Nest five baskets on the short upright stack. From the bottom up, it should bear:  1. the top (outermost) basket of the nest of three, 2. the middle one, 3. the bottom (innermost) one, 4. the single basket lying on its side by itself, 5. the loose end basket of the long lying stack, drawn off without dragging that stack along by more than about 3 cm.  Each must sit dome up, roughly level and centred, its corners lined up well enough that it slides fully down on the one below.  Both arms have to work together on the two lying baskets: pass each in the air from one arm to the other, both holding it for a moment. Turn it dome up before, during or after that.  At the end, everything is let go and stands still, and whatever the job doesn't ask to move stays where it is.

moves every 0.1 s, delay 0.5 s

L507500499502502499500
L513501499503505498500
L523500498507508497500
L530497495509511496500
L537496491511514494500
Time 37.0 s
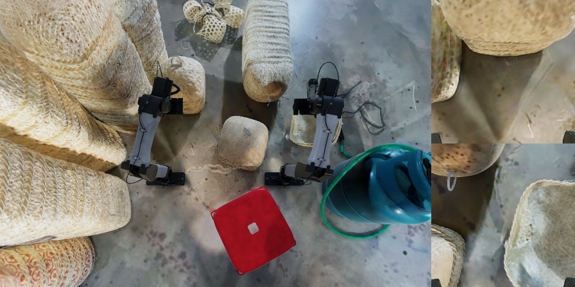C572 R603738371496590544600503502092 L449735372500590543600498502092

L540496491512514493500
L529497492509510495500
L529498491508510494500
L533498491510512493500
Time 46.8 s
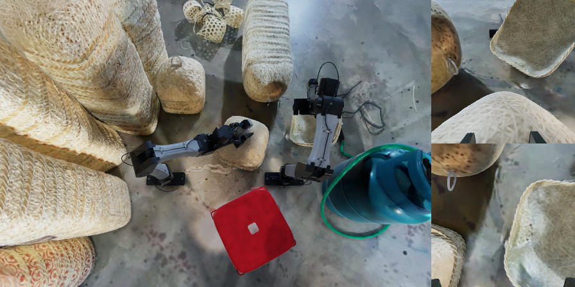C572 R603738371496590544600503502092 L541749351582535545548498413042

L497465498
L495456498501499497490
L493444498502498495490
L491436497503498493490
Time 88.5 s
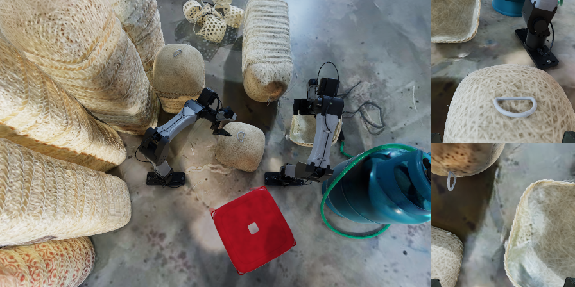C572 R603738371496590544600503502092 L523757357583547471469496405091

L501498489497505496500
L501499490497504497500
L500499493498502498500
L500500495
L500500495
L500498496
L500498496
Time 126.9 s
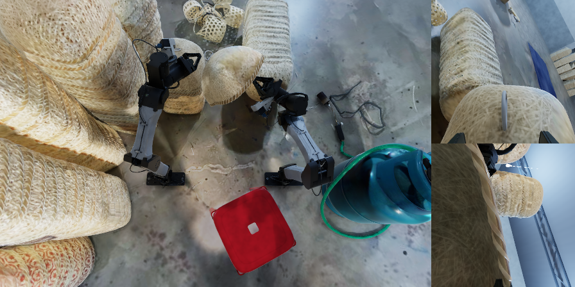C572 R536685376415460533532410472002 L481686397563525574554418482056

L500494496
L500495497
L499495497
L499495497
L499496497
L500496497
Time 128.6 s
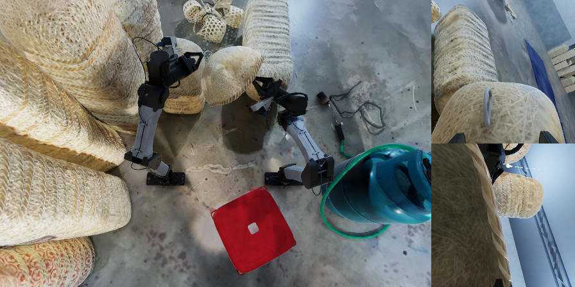C572 R536685376414460532532410472002 L484683396565525572554418481056

L507509517500498505500
L506511517500498504500
L506512517500498504500
L505511516500498504500
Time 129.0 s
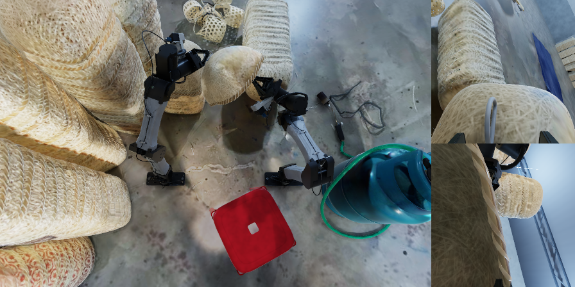C572 R536685376414459532532410472002 L489686401565531570557420483056

L505511517500498504500
L505511517500497503500
L503510514500497503500
L501508512500498503500
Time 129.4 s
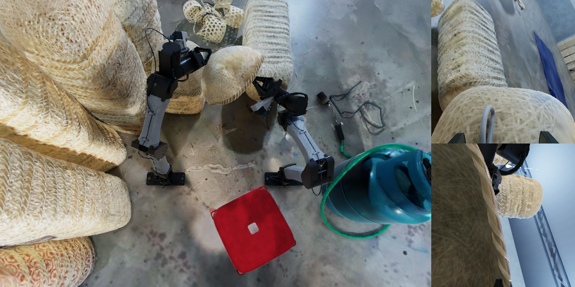C572 R536685376414459532532410472002 L491686403564532570558420482056

L500507512500498503500
L500507511500498503500
L499509510500498503500
L499509510500498503500
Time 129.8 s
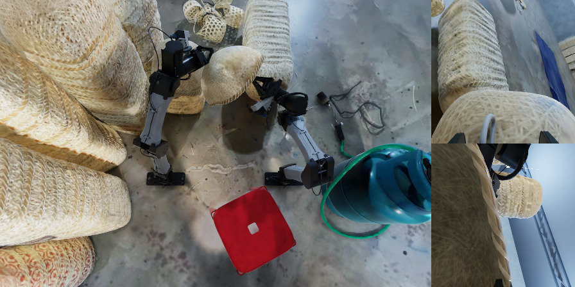C572 R536685376414459532532410472002 L493687405564532570559421483056

L499509510500498503500
L499509510500498503500
L499509510500498503500
L499509510500498503500
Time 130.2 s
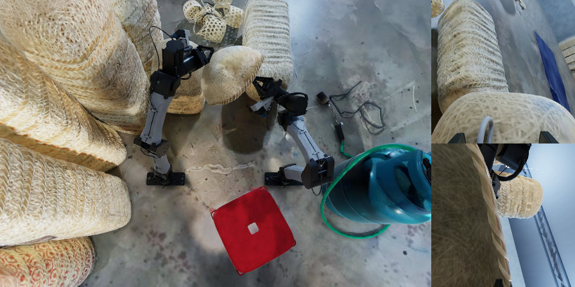C572 R536685376414459532532410472002 L493687405564532570559421482056

L499509510500498503500
L500509509500498503500
L500509508
L500509506
L501507505
L501507504
L501506503
L501506503
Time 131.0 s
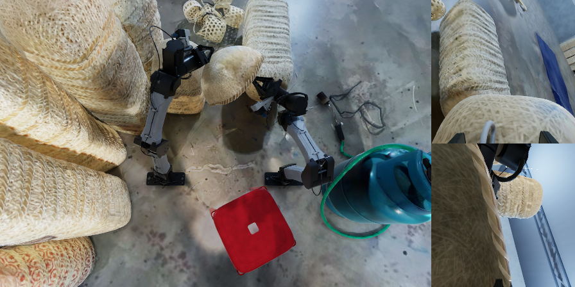C572 R536685376414459532532410472002 L493687406563532571560422482056

L501506503
L501506503
L501506503
L501506503
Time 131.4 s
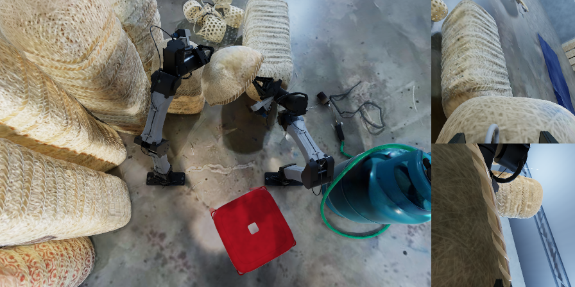C572 R536685376414459532532410472002 L493688407562533571561422482056

L501506503
L501506503
L501505503
L501504502
L500503501
L500501500
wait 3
L500499500500500499460
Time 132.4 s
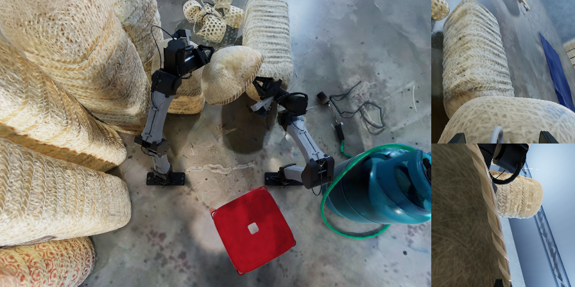C572 R536685376414459532532410472002 L493689407562534571561423483056

L500499500500500499460
L500499499500500500465
L500500499500500500483
R499502500 L501499498499501499495
R499503500 L502500498499501499495
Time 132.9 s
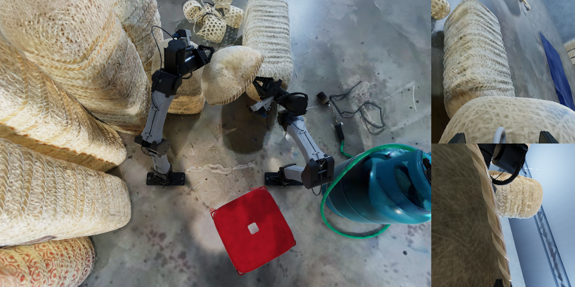C572 R536685376414459532532410472002 L493689407562534571561423484046

R499503500 L502499498499501499495
R499503500 L502499498
R499503500 L502499498
R499503500 L502499497
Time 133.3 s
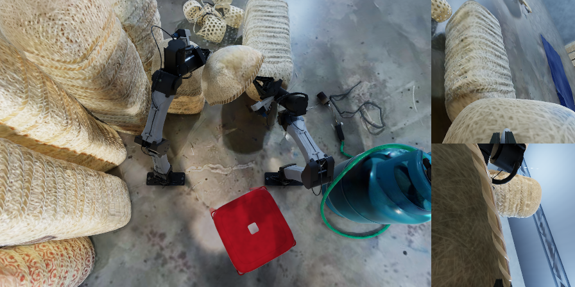C572 R536684376415459532533410472002 L492689408561534572562423484006

R499503500 L502499498
R499503500 L502499498
R499503500 L502499497
R499503500 L502499497
R499503500 L502499498
R499502500 L502499498
R499502500 L502500498
R500502500 L502499498
R500502500 L502499497
R500502500 L502499497
L502499497
L502499498
L502499498
L502499497
L502499498
L502500498
L502499497
L502500498
L502499498
L502499498
L502499497
L502499497
R500501500500500500526 L502499498
R500501500500500500526 L502499498
R500499500500500500517 L501499498
R502497502 L501498497
R502496502498501503500 L501498497
R502495502497501503500 L501498497
R510500499497501504537 L501498497
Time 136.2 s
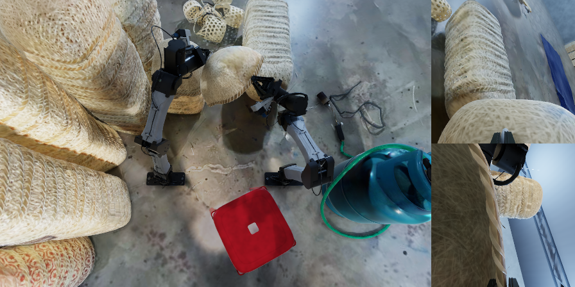C572 R535685376414460531532410471018 L493689408561534572562423484004

R517505496497501504537 L501498497
R526511490496500504518 L501498497
R532515488495499504500 L501498497
R524510491494498504500 L501497497
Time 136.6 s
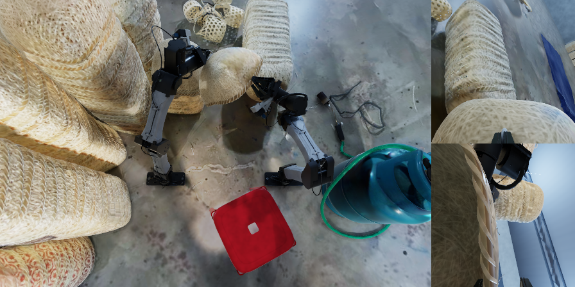C572 R535686375413461530530410469027 L493689408561534572562423484004

R521510494486499507500 L501497498
R523511494480502511500 L501497498
R526511496477505515500 L500493497502500500497
R527509503475507518500 L498490496504498500497
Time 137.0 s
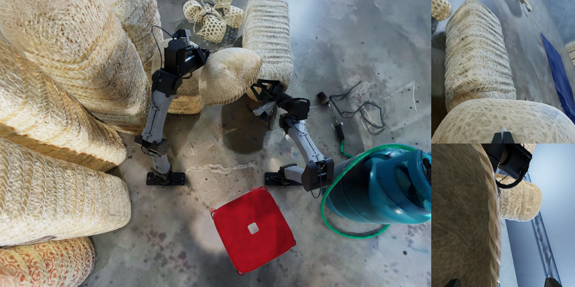C572 R540690373414460531529411466064 L493690408561534572562423484003

R526510514474509519500 L497483495507497501497
R527512520473510520500 L494477493509495502497
R527512522474511521500 L490470491512492503497
R527512523474512521500 L487462488515490503497
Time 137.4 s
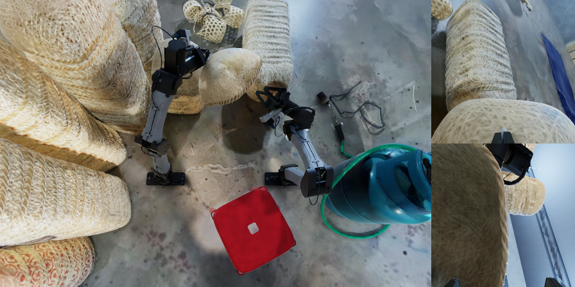C572 R546696369415461535531409473064 L493690408561535571562423485003

R526512524475512522500 L483457486518488504497
R526511525476512522500 L479448482521486504497
R525513525476512522500 L474439477524484505497
R524514524476512522500 L471434474525483505497
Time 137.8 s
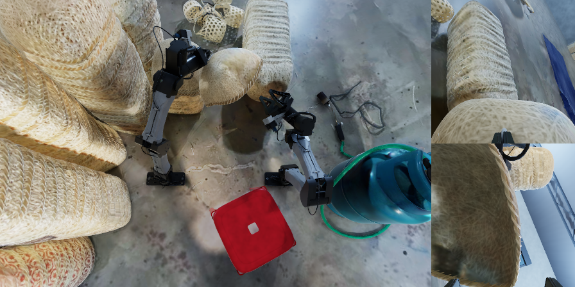C572 R552703370422462550539408493064 L493689408559534573564425484003

R519507517483510518500 L473446479520486503497
R518507516484510518500 L471450480519485504497
R518511517482510518500 L471450480520483505497
R516509514485508517500 L475456481517486504497
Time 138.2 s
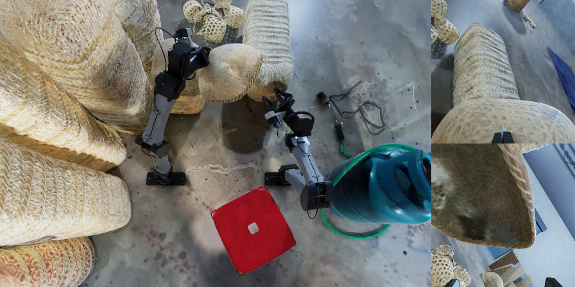C572 R557709377432467566551414509064 L493682406550528582570431481003

R516510514484509518500 L470454478517484505497
R516514515482510519500 L465449476519482505497
R514510513485509516500 L470456478516485504497
R516509512486510517500 L465463482514483507497
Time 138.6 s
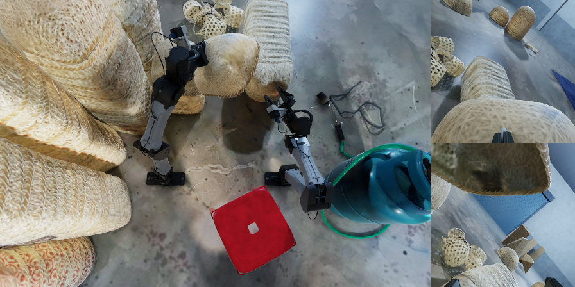C572 R562715382442473577561423519064 L489670402539514591576439477003

R517512513483512519500 L461464484514481509497
R518516514481513521500 L455468489512479512497
R519514514481514522500 L451474493510478515497
R519512514482515522500 L451484504506479517497
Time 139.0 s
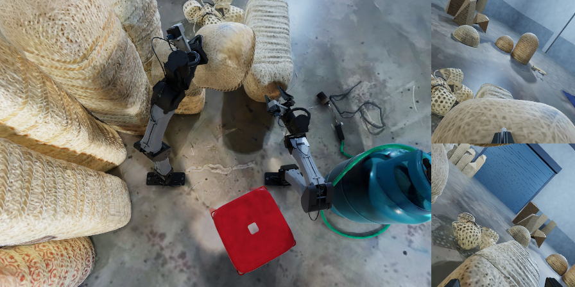C572 R565721386450482585570433527064 L485659398527501596582447478003

R517511513483516521500 L452497515501480519497
R514499511490513518500 L463501513499485515497
R514494509493513517500 L473509518497489513497
R513495509493513517500 L478515523495492513497
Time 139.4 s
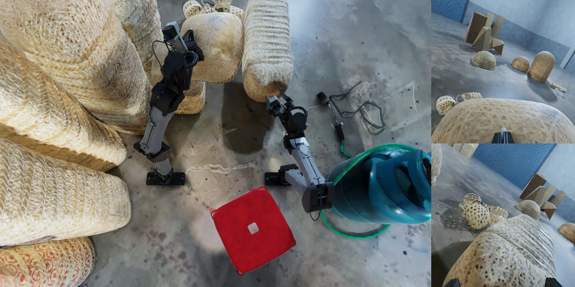C572 R568731389459495591578446532064 L478652397511492599590458486003

R511499509491513517500 L477521530493492513497
R510493508494511514500 L486518524494495510497
R510493507495512514500 L493523525492498509497
R509495506494512515500 L494525525491499507497
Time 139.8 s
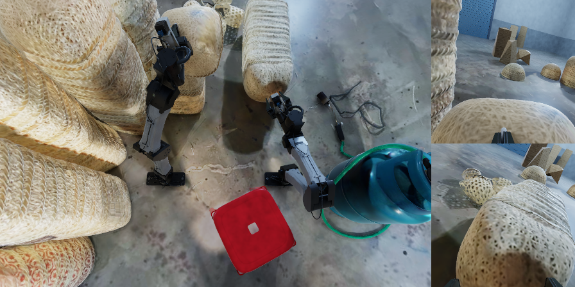C572 R571740391469510595587462532064 L466651401496491599596474502003

R509500507492513516500 L490527527491499506497
R510503506491515516500 L491528527492500504497
R509503505490516517500 L492529524491501503497
R509500505492515516500 L494527521492501503497
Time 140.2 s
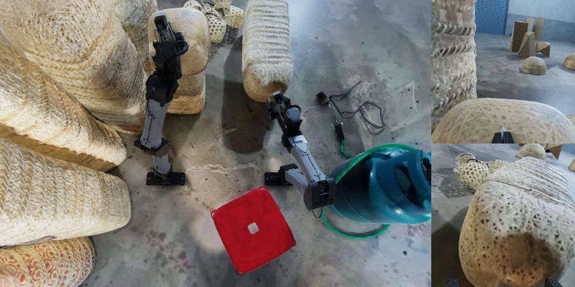C572 R573746392475519595591472529064 L460656408487497599598485512003

R508501505492517516500 L495531522491501502497
R507505504491518517500 L495535523490501501497
R506501504494516515500 L495529519492501500497
R505502504495518515500 L495532518491501499497
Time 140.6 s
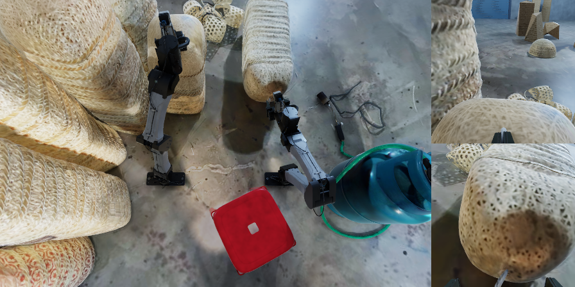C572 R574753391481531593595482525064 L458666417485507599599493515003

R503505503493519514500 L494534517491501499497
R502509505492520514500 L494535516491500499497
R503507507493522514500 L495535514493500498497
R504501511495522513500 L496525509496500498497
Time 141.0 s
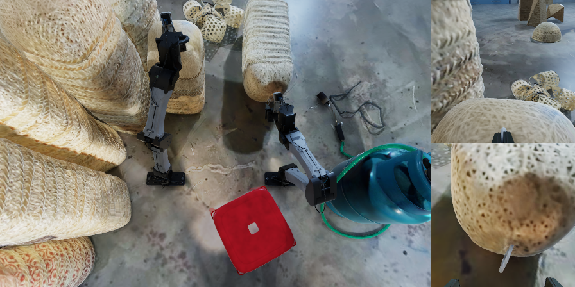C572 R575761390488544589598494517064 L457676423485516598599497516003

R505497514497522512500 L494518502497500498497
R506495522500520511500 L491502495501499497497
R506497526501517510500 L491504495
R506494522503514508500 L492504497
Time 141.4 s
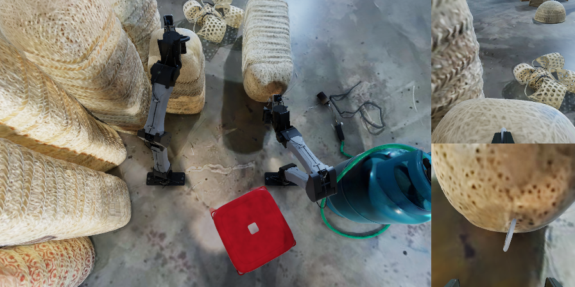C572 R574769388494556583600502506064 L456687429485526595599500515003

R506492523505511506500 L492505498
R506490524507510506500 L493506498
R507492524506509505500 L493507498
R506491519505508505500 L493507499
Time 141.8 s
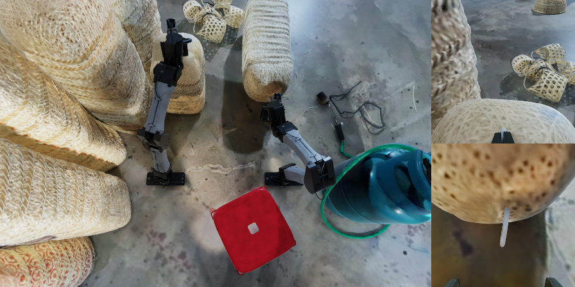C572 R574774389501563577600507493064 L457694431486530594599501515003

R505490518505507505500 L493507500
R504488519506507505500 L493506500
R504489519505507504500 L493506499
R503489518505506504500 L493506499
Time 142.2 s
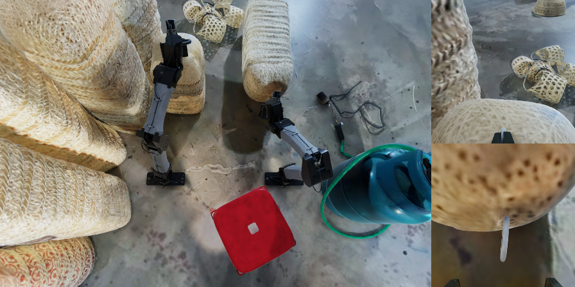C572 R574778393503565576599509489064 L456694431486529595599500515003

R503489519506506504500 L493506499
R504490519506506504500 L494506499
R504489517505506504500 L493506500
R504488514505506504500 L494506500
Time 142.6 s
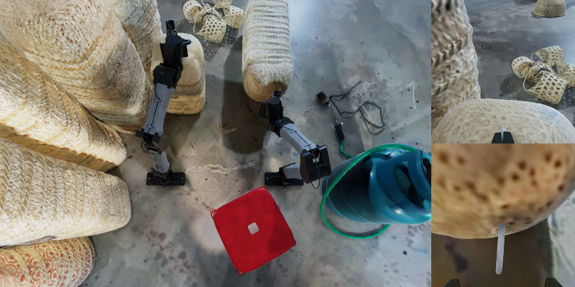C572 R575780395504565576599509487064 L456694430486528595599499515003

R503485513505505504500 L495506500
R503485513505505504500 L495505500
R503485513505505504500 L495505500
R503485513505506503500 L495505500
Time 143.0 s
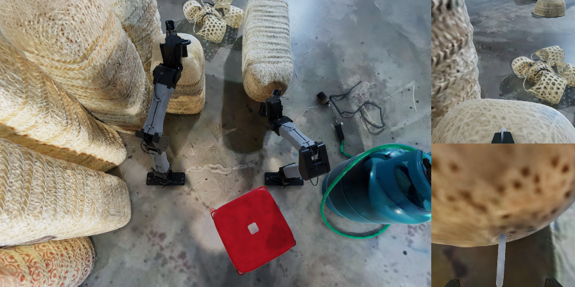C572 R575782398504565576599510486064 L456694430486528595599499515003

R503486512505506503500 L495505500
R504486512505506503500 L495505500
R504486512505506503500 L495505500
R504487512505506503500 L496504500
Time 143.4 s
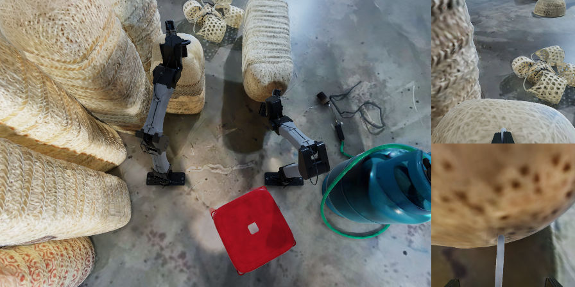C572 R575782398504565576598510486064 L456694430486528595599499515003

R504487512505506503500 L498504500
R504487511505506503500 L498504500
R504487511505506503500 L498504500
R504486512505506503500 L498504500
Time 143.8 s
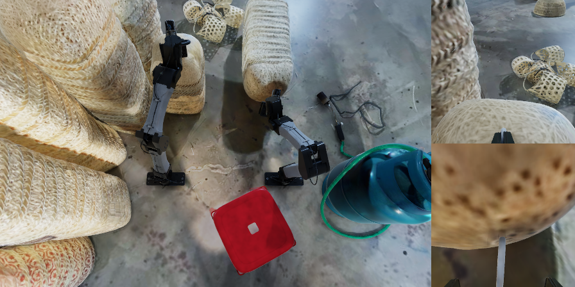C572 R575782398504565576598511486064 L456694430486529595599499515003

R504487511505506503500 L498504500
R504486512505506503500 L498503500
R504486511505506503500 L498503500
R504486512505506503500 L498503500
R504486512505506503500 L498503500
R504487511505506503500 L499502500
R504487511505506503500
R504487511505506503500
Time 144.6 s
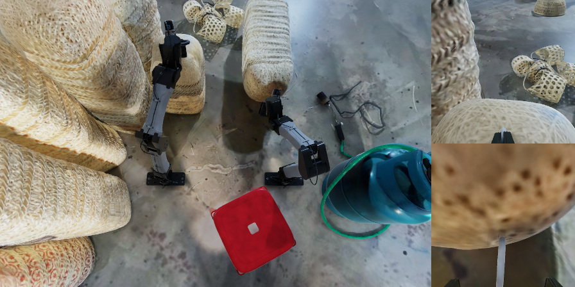C572 R575782398504565576598511486064 L455695430486529595599498515003

R504486512505506503500
R504486512505506503500
R504488510505505503500
R504490509504505503500
R504491508503505502500
R504492507503505502500
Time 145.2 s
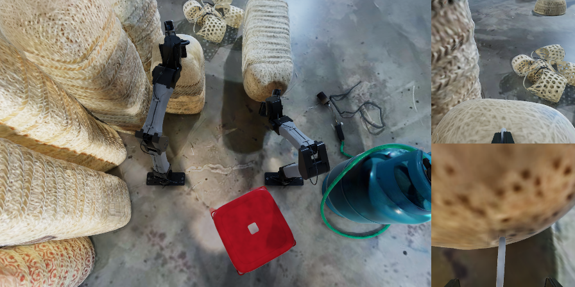C572 R575781398504565576598511486064 L455695430486529595599498515003

R504492507503505502500
R505488509503505502486 L499500500500500501526
R505486510503505502486 L499500500500500501526
R506484511503505503493 L500497501501500500517
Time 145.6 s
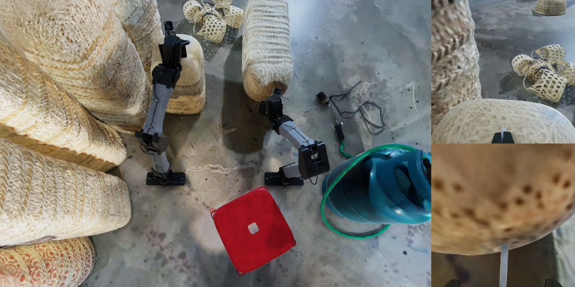C572 R575780399503564577598511486064 L455695430486530594599498515003

R505487509503505502500 L501496501
R504490507502505502460 L501494502
R503492506502504502460 L501493502503500500500
R503492506502504502470 L501492502503500499500
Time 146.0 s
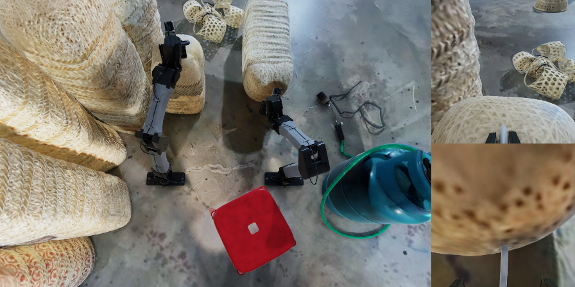C572 R575780400503564577598512486054 L455696430486531594599499515019

R503492506502504502488 L501492502503500499500
R503492506502504502500 L501492502503500499500
R503492506502504502500 L501491503504500499500
R503492506502504502500 L501491503504500499500
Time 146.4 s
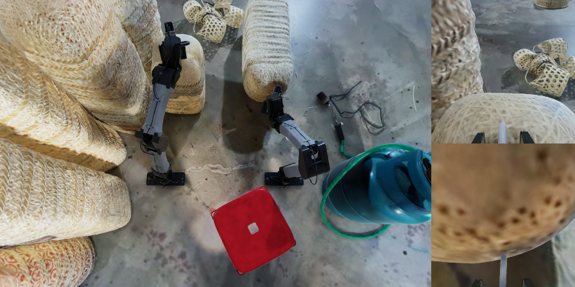C572 R575778401504563577598512485021 L455697430486533593599499515028

R502494505502504502497 L501491503504500499500
R501497502502504502497 L501491503504500499500
R500499501503503502497 L501491503504500499500
R500499501502503501497 L501493502503500499500
